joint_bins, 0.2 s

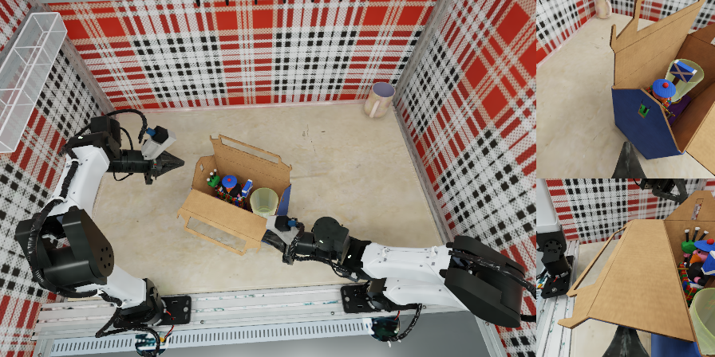R joints 58 67 13 41 -15 -2, 144 6 161, 28 94 -21, 96 -29 -2, 0. L joints 10 93 77 -62 59 72, 340 216 227, 25 -83 -51, -95 -32 5, 0. Camera -111 3 874, 51 -3 -86, -6 -100 0

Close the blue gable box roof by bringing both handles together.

131 112 137 103 130 128 0 129 128 127 129 128 127 0
